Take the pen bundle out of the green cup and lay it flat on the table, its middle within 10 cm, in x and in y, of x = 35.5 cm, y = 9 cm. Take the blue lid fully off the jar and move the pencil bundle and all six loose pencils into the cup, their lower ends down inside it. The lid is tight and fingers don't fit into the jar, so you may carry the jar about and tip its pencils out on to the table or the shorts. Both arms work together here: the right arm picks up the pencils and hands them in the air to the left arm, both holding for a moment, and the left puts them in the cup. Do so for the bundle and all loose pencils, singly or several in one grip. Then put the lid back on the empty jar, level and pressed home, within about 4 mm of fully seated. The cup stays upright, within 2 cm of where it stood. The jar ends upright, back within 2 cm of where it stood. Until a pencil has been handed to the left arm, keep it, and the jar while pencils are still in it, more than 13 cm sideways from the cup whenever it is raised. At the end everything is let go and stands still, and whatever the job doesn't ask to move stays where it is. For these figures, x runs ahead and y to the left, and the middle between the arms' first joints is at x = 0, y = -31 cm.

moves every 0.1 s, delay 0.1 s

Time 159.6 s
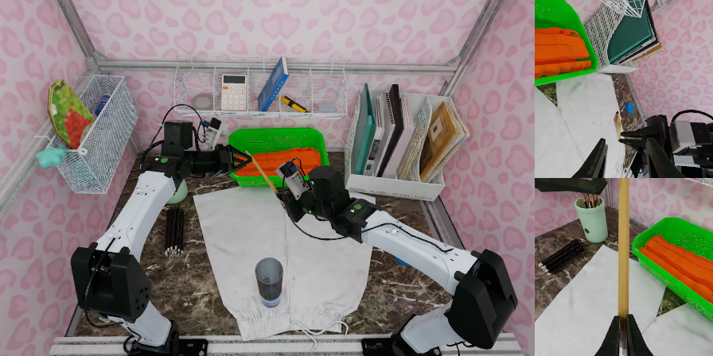C550 R502660376434548558567502574009 L486639387588533533545419462037

L512508518501495500500
L505504514501495500500
L500502511502495500500
L498501508502496500462
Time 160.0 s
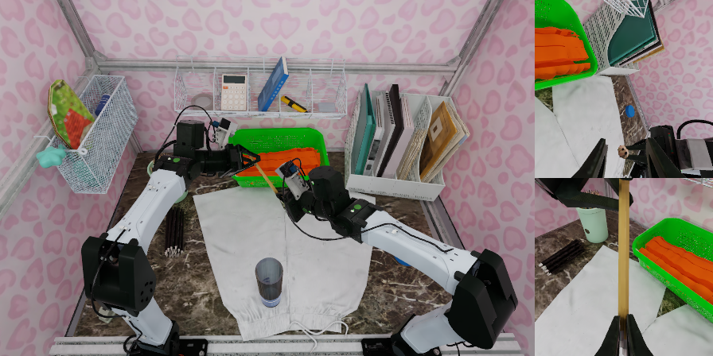C550 R502660376434548558567502574009 L489641390588533534545419463037

L497502507501496501462
L497503506501496501485
R499502499 L499502504500498500495
R499503499 L499502504500498500495
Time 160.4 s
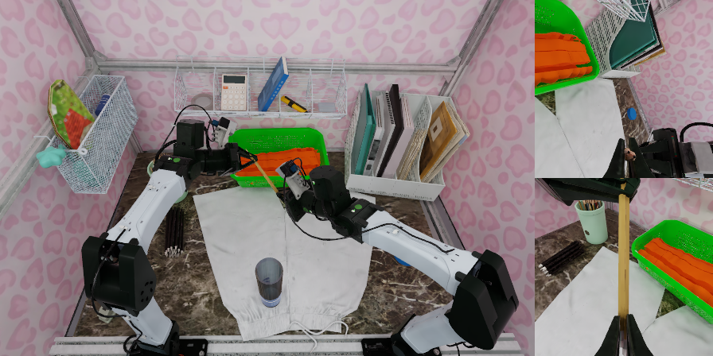C550 R502659376434547559567501574009 L489641391587533536546420462005

R500502499 L499502504500498500495
R499502499 L499502504
R499502499 L499502503
R499502499 L499502503
R500502499 L499502503
R499502499 L499502503
R499502499 L499502503
R499502499499500499522 L499501503
R499502499499500499522 L499501503
R499502499499500500517 L499501502
R500502499 L499501501
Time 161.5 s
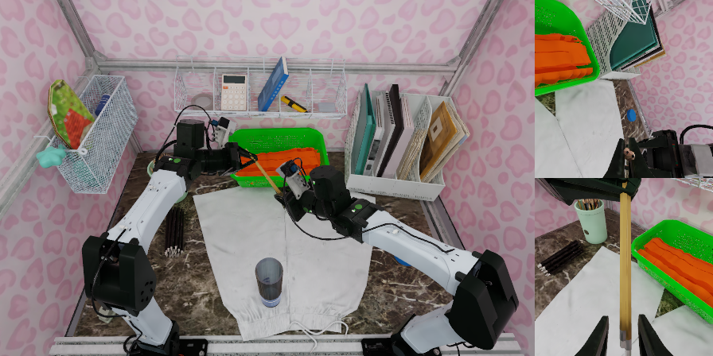C550 R502659376434547559567501574029 L489641391587532537546419463005

R500502499 L499502500
R499502499 L499502500
R505497493 L499502500
R512492487 L499502500
R529487478497503499500 L492500500501498504495
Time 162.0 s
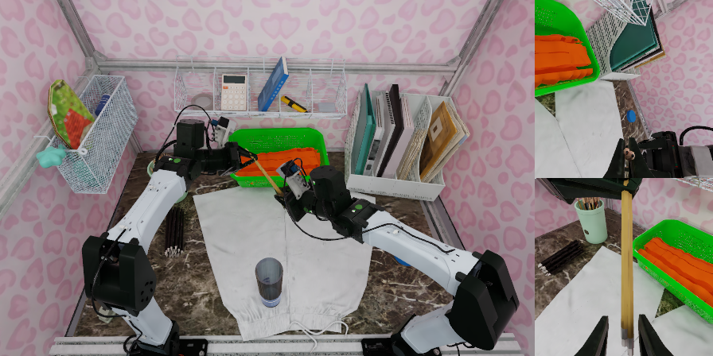C550 R503659375434547559567501574029 L489640392587532537546419463005

R543485471495506498500 L484497500502495507495
R555500478489517495500 L465491501504489514495
R560519486483526492500 L447481501507484520495
R563538494477533489500 L429472504510479526495
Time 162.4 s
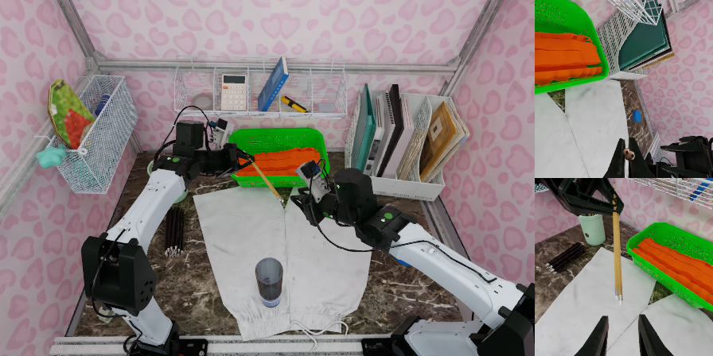C550 R516650368439546564574503568029 L483643394580541543556423469005

R568549498473538487500 L421468502511478529495
R573549496473540487500 L419475504509479530495
R576543494475541488500 L418486507506480530495
R581541490477540489508 L417495511504480529495
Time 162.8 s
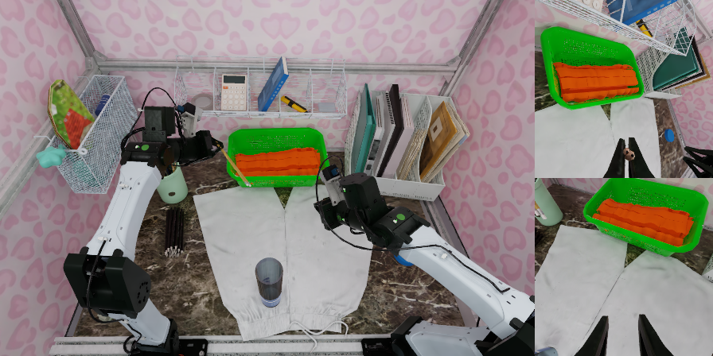C550 R536663368468568566593507537029 L459633399555552565579443478005

R585540487479540490508 L418501515502481529495
R587545481482536492517 L418505519501481529495
R587551475484531493513 L419505520501481529495
R584554471487525495522 L420501518501481528495
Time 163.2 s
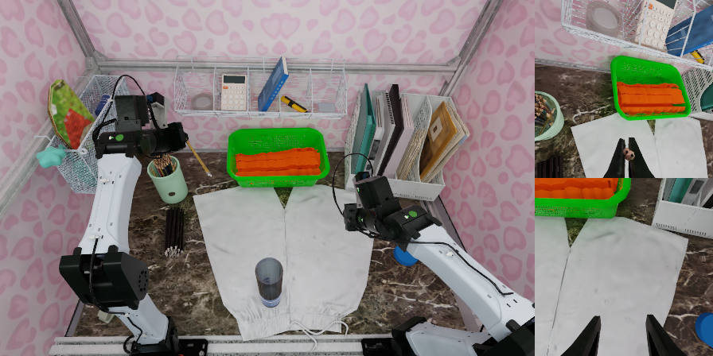C550 R562676365497580559600504499049 L434633406526560576594466495005

R579551472491521497516 L421496517502482527495
R571548475493516499523 L431493515503484524495
R564545480496512500516 L440493512502486522495
R552537486497508500517 L456492509502491517495
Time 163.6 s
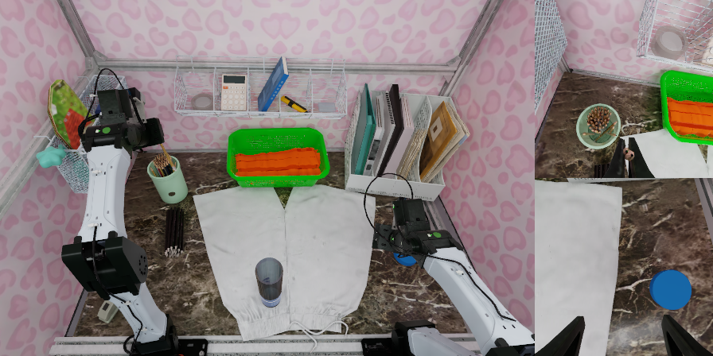C550 R590694355513586550596502471080 L413635412498562579598486513005

R543531490498504500510 L467489507503494514495
R528519497500501500508 L479489503503497510495
R519514499 L487489500502498507495
R507510501499497500500 L492489500502499506495
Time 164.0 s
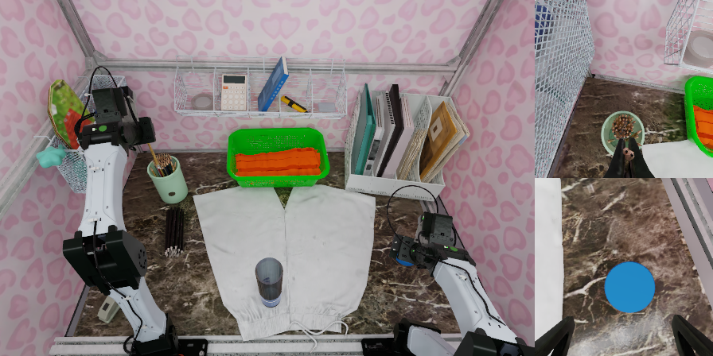C550 R603701351518586548593501463092 L407635414490561579598494517005

R501507501498497500500 L493490500502500505495
R499506500497498500500 L494491500502500504495
R499506498497499500500 L495491500502500504495
R499506497497499500500 L495492499501500503495
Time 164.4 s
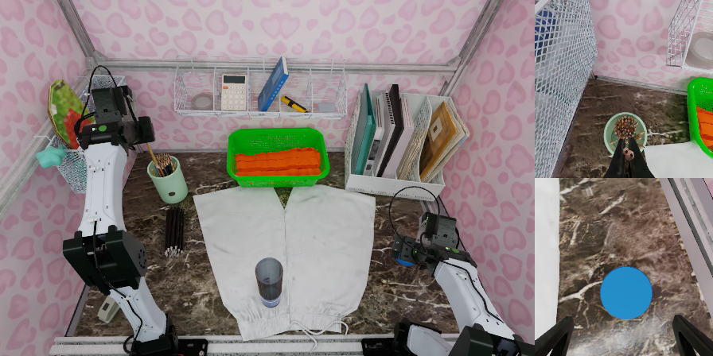C550 R604702352517585549594501465092 L407634414489560579598495517005

R499506497497499501500 L495492499501500503495
R499506496497499501500 L495492499501500503495
R499506496497500501500 L495493499501500503495
R500506496496500500500 L495493499501500503495
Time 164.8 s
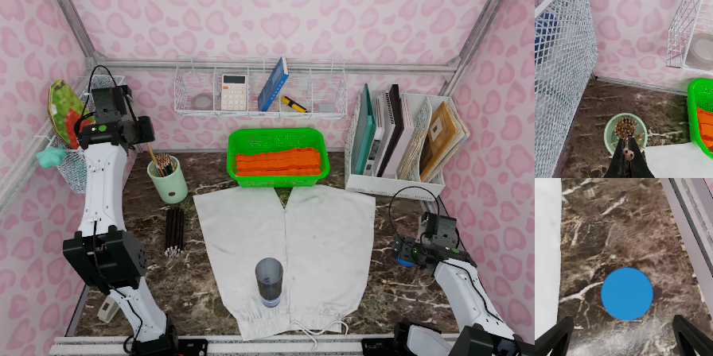C550 R603702353517585550594501466092 L407634414489560579598495517005

R500506496496500500500 L495493499501500503495
R500505496496500500500 L495493499501500503495
R500506496496500500500 L495493499501500503495
R500506496496500500500 L496494499
R500506496496500500500 L496496499
R500506496496500500500 L498499499
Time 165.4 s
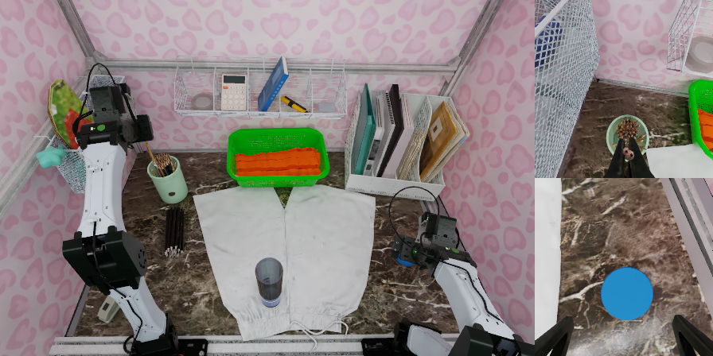C550 R603702353517585550594501466092 L406632414488559580598497517005

R500506496496500500500
R499505496497500501500
R499503497
R499502497
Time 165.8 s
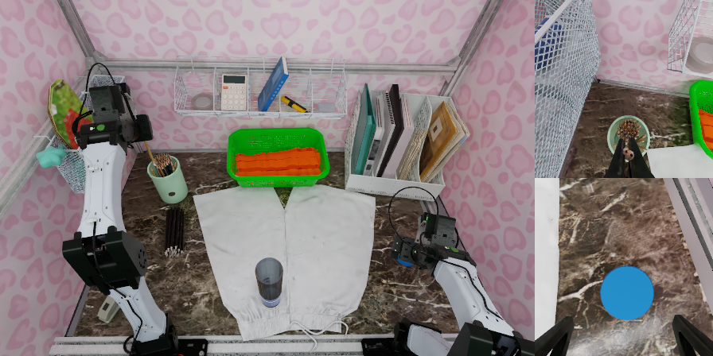C550 R603703352516586549594501466092 L406632414487558580598497517005

R499502497
R500502497
R500502497
R500502497
R500502497
R500502497
R500502497
R500501498
hold
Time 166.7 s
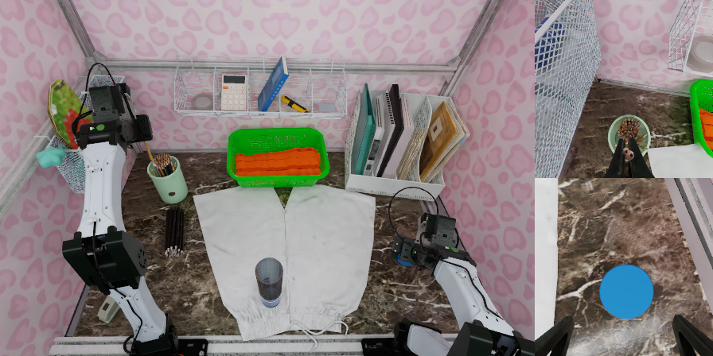C550 R603703352516586547594501466092 L405632414487559580598498517005

hold
hold
hold
R502504504 L501504498
R504508508 L501508497499500500495
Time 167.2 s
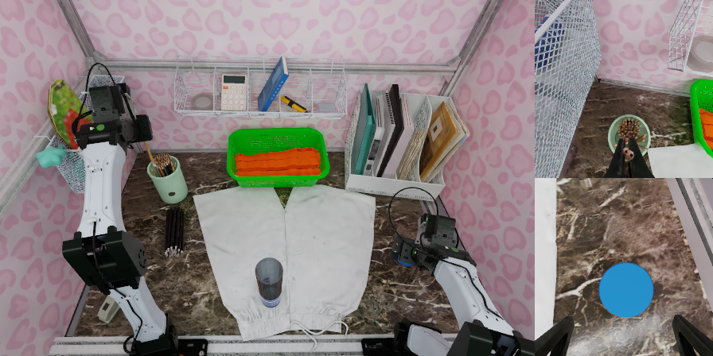C550 R603704351516587547594501466092 L405632414487559580598498517005

R506514512 L502514497
R508516516 L502514496
R506516515503500499500 L502511496
R505515513504500499500 L503504495504500501495
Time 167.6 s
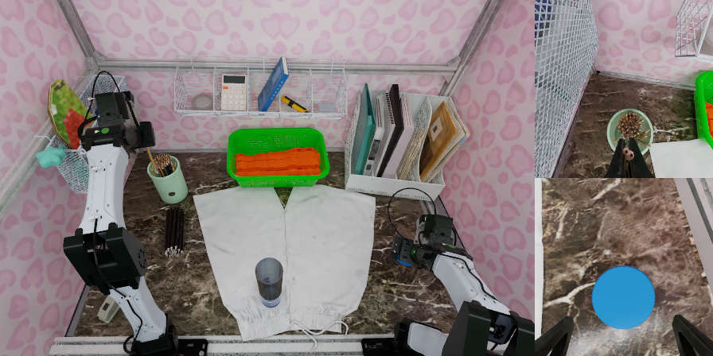C550 R605710353516589543594500465092 L405642414488564576598498518005

R503512510505499498500 L503498495506500501495
R502511508505499498500 L503497495506500501495
R502510507504500499500 L503510496505501501495
R502508507504500499500 L503523496503501501495
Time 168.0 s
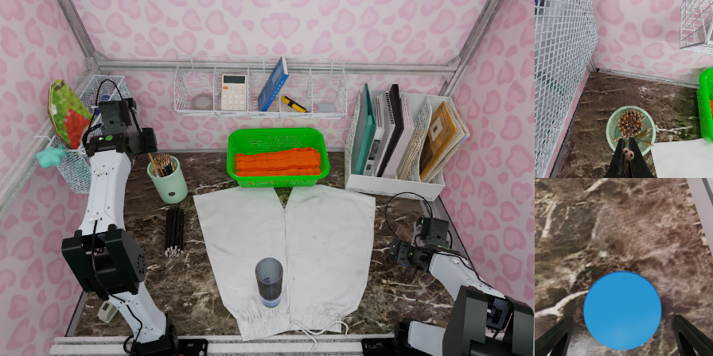C550 R605715354516588544594500466092 L405644414487561578598498518005

R501504507504500499500 L503537495
R501501506503500499500 L503548496
R501499505503500499500 L503558494496500499495
R501500504 L504572493492500498495
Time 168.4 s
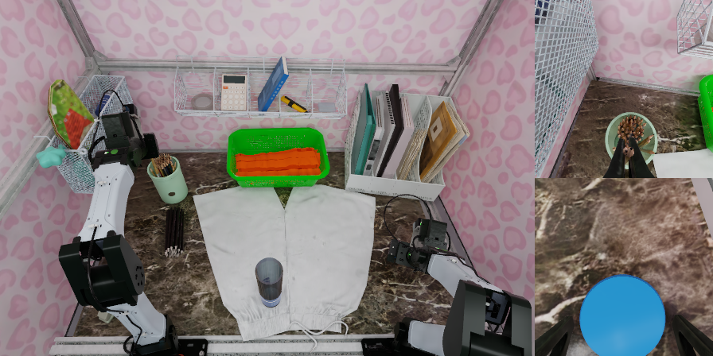C550 R606716355516588545594500466092 L405646414486551585598499517005

R500499504502500499460 L504580492488500497495
R500500503502500500460 L503568493491500498495
R500500502502500500460 L503539497
R500500502502500500460 L503525499
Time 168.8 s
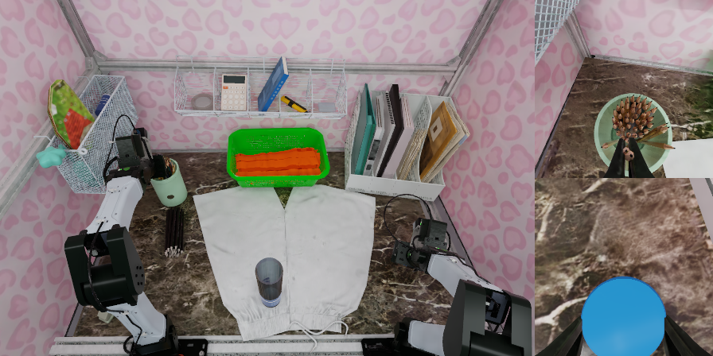C550 R606716355516587546594500466069 L406669411487561578598498518005

R500500502501500500460 L502521499
R500500502501500500460 L503520499
R500500502 L503514500
R500500502 L503510500
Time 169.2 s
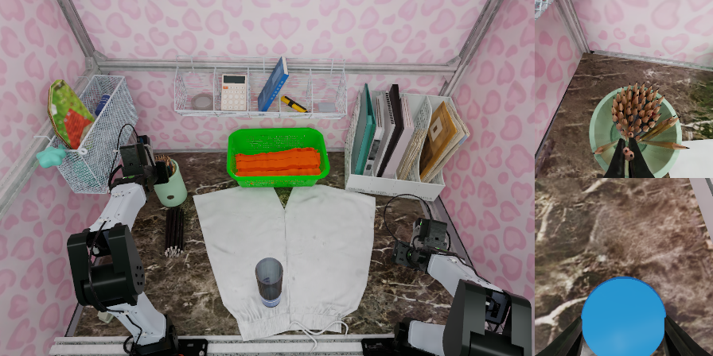C550 R606716355516587546594500466069 L406674411487561578598498518005

R498490501 L503507500500501500514
R496480501 L503506499500501500510
R490457498 L503506499500501500507
R487435498502500499490 L504506499
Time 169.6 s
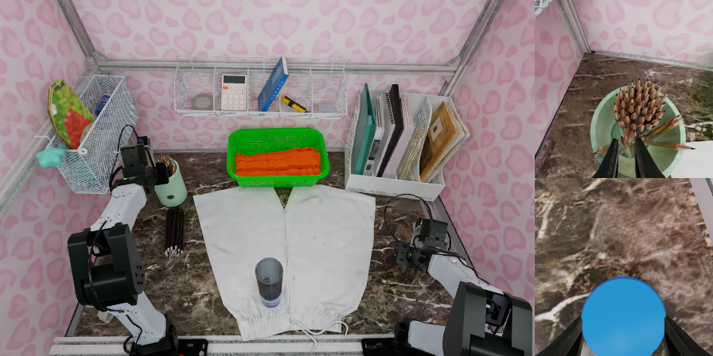C550 R605712355516588545594500466069 L405674411486560579598499518015

R474424494502496500490 L504498498
R464428485498493500490 L504490496
R448442474494488501490 L505476493
R439450469492485501490 L506461490
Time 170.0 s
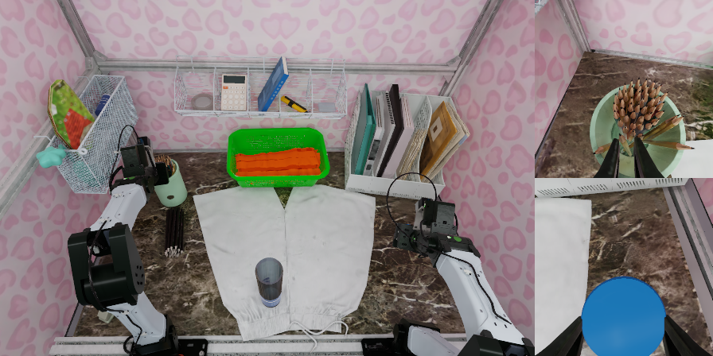C550 R594686357511583555597502477069 L405674411486562577598499518015

R434454467492482500490 L509447484
R435454468493482499490 L513439477503503500500
R436453469495482498490 L516441471502503499500
R439454471495483497490 L519447469501504499500
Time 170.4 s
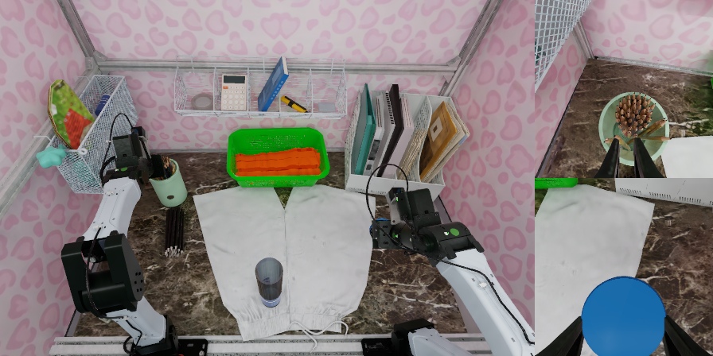C550 R568669350494585553600503506069 L406658407486559579598499518015

R441459471496484497490 L518464473499504499500
R443462471497485496490 L516477477498504498500
R444473467498485496490 L514489485498504498500
R445479465499485497490 L512494490498504499500
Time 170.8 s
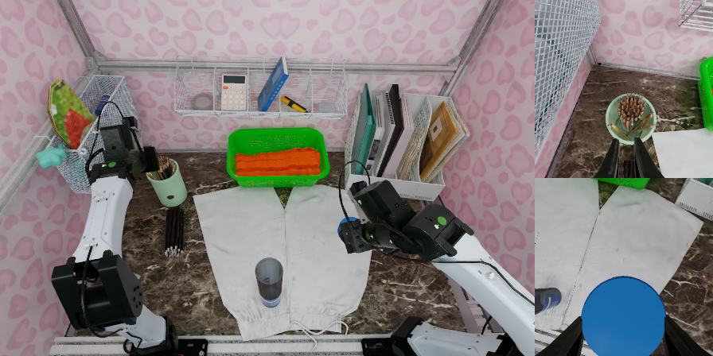C550 R542655342481586547594503533069 L407649402486560579598499518015

R448492461499485497490 L511493493500504499500
R450497460500486498490 L511491495502503499500
R450502460501486498490 L510490496502503499500
R448503461502487499490 L510490496502503499500
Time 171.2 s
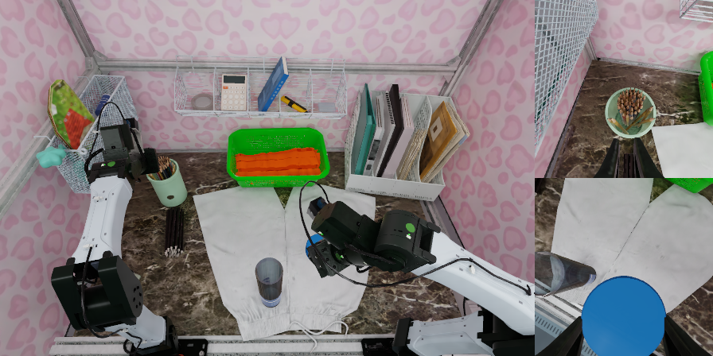C550 R522655327473588539584502555069 L408650401487562577598499518015

R452502466503488501490 L510490496502503499500
R455500471504490502490 L510490496503503499500
R466496482504494504490 L510489497503503499500
R474492489504496504490 L510489497503503499500
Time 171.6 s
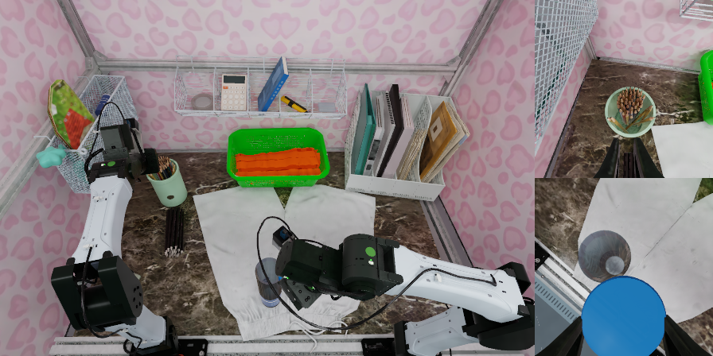C550 R508659314469589533574500568069 L408650401487562577598499518015

R486491497503499504490 L510489497503503499500
R493491501503501504490 L510490497503503499500
R496492502503502503490 L510489497503503499500
R497492502503502503490 L508490497503503499500
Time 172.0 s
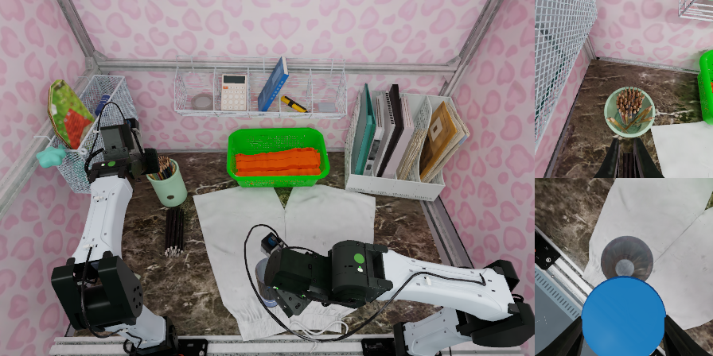C550 R505658313467588533572501569069 L409650401487562577599499517015

R498493502503501502490 L507490496503502499500
R498493502503501502490 L507490496503502500500
R498493502503501502490 L506490496503502500500
R498493502503501502490 L506491497503502500500
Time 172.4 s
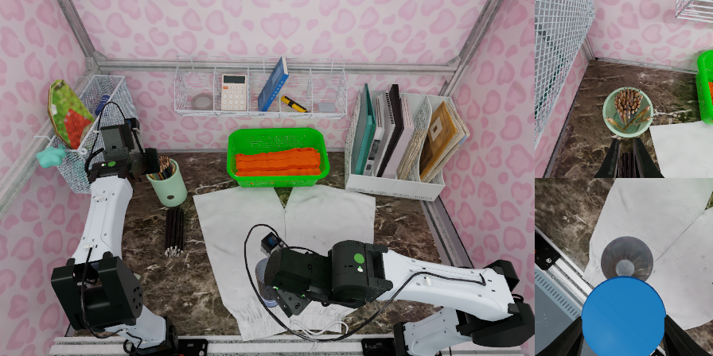C550 R505658313467588533573501569069 L409650401488562578599499516015

R498493502503501502490 L506492497
R498493502503501502490 L506492497
R498493501503501502490 L506492497
R498495501 L506492497
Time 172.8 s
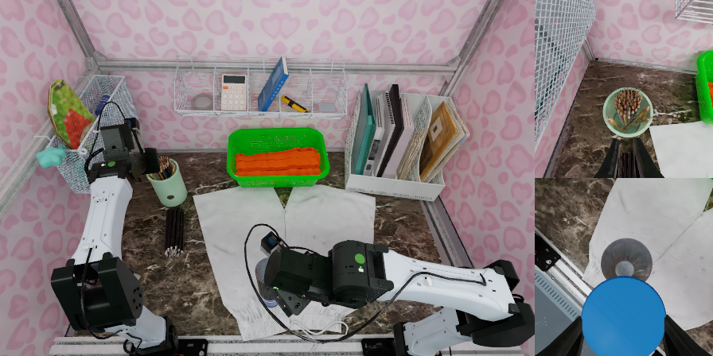C550 R504657314467588535573500569069 L409649400488562578599499516015

R499497501 L505494497
L504497499
L502502500
L501505501
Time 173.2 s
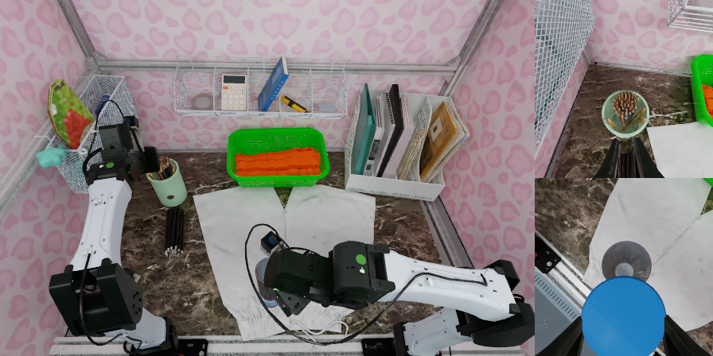C550 R504657314466587536573500569069 L410646400489559580599499515015

L501505501
L501505501
L501505501
L501505501
L500505501
L500505501
L500505501
L500505501
L500505501
L500504501
L500502501
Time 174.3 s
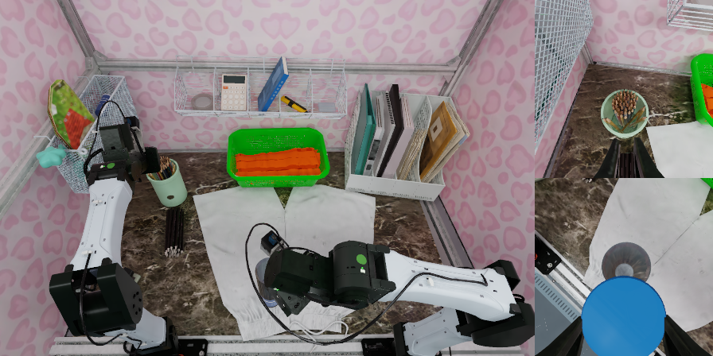C550 R504656314466587536573500568069 L410647400489560579599498515015

hold
L500502501
R495502506 L500502501
R490503512 L500502500
R484505521 L500502500
R480507526 L500502500
R482510522 L500502500
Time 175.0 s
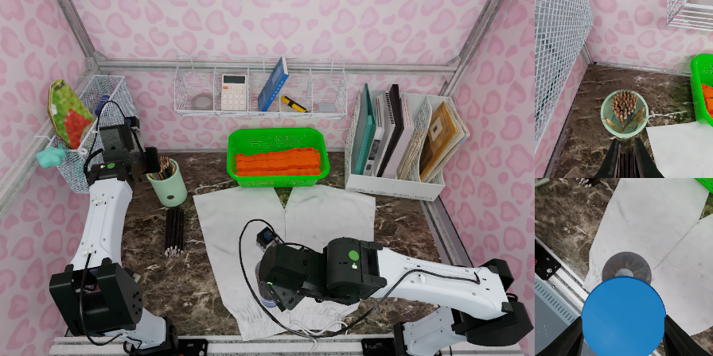C550 R500657319467586538574500567069 L410647400489560580599498515015

R485513515498497500490
R491514507498497500490
R496515503498497500490
R499515500498498499490
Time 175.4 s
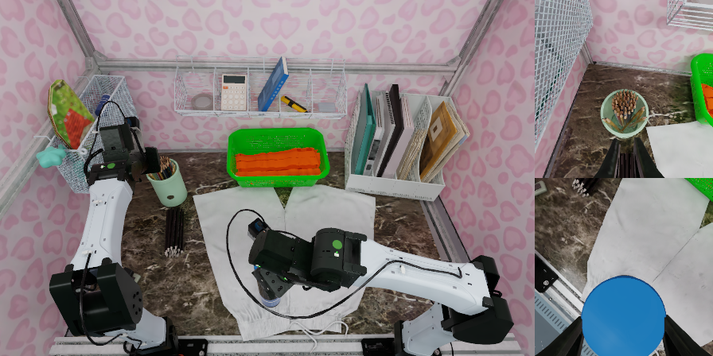C550 R496659323465586538574500567069 L410647400489560580599498515015

R501512500498498498490
R501507500
R502506500
R502507500
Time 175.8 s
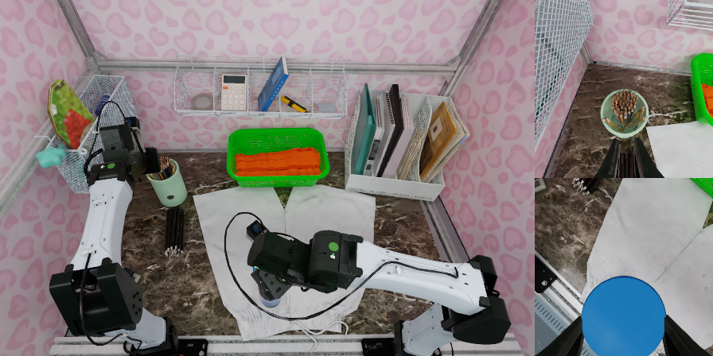C550 R496661323465586538574500568069 L410647400489560579599498515015

R503507500
R503507500
R503507500
R503507500
R503507499
R503507499
R503507500
R503507500
R503507500
R503507500
R503507500
R503506500
R502504499
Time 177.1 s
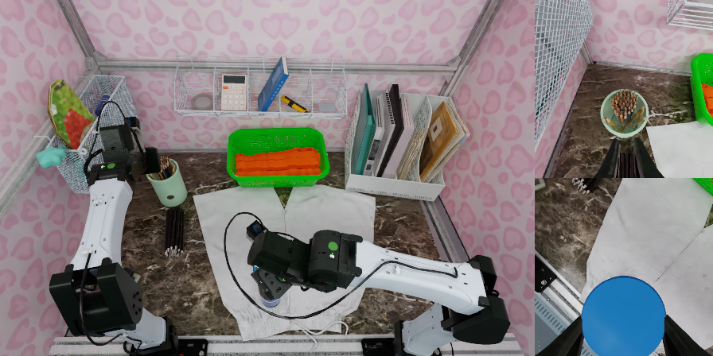C550 R496662323466587537573500568069 L410647400489560579599498515015

R501502499
hold
hold
hold
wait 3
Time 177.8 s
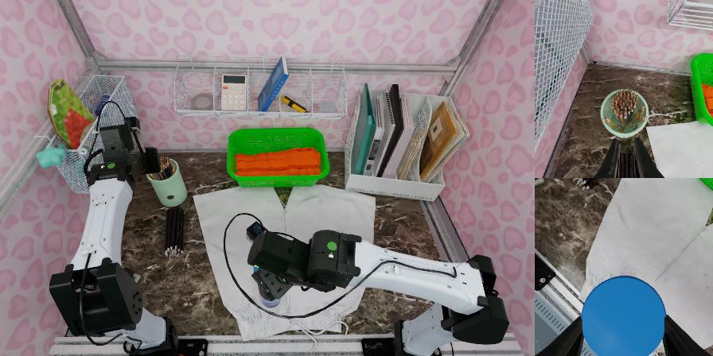C550 R496662323466587536573500569069 L410647400489560579599498515015

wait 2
R500503500
R500507500
R500510500
R500509500
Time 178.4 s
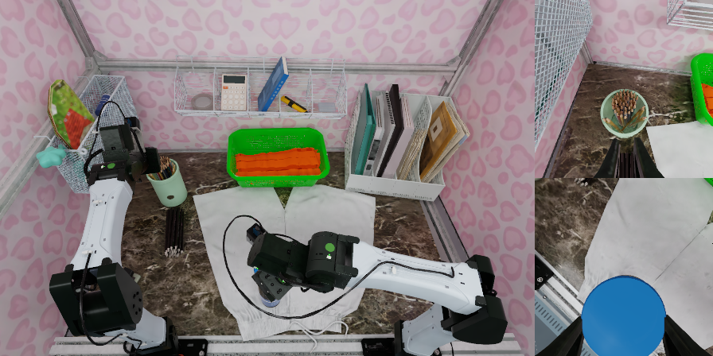C550 R496666323467588536573499569069 L410647400489560579599498515015

R500507500
R499504500500500503490
R504511498499500499490
R507519496497499496490
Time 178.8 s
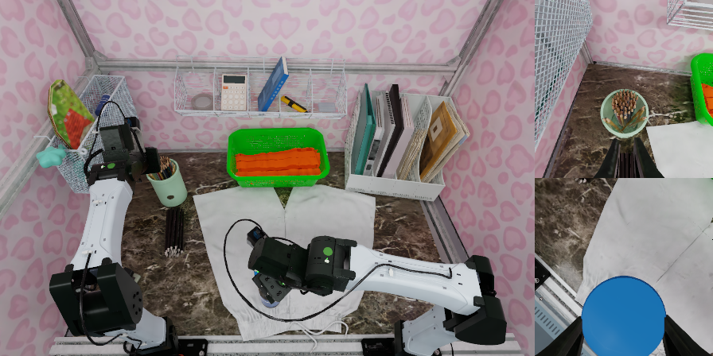C550 R496668323466587536573500568069 L410647400489560579599498515015

R513528492495499490490
R520535489493499485490
R528543485490498479490
R535551482488498474490
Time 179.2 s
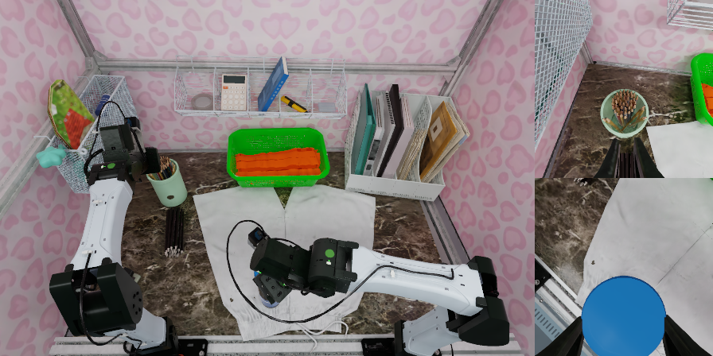C550 R496669323465586536573501569069 L410647400489560579599498515015

R543559477485498469490
R552566473483498464490
R549561475484498465490
R547559476484498466490
